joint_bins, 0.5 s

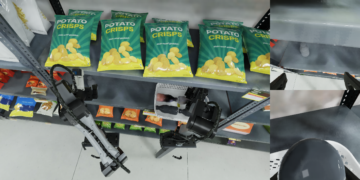R joints -26 80 17 32 -1 -1, 312 -380 75, 78 -36 -52, -42 -91 0, 79. L joints 41 40 66 -68 34 25, 191 271 322, 84 -2 -55, -1 -100 2, 93. Camera -182 32 928, 50 0 -86, 1 -100 0

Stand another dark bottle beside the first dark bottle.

128 129 128 128 128 128 206 128 128 128 128 128 128 255
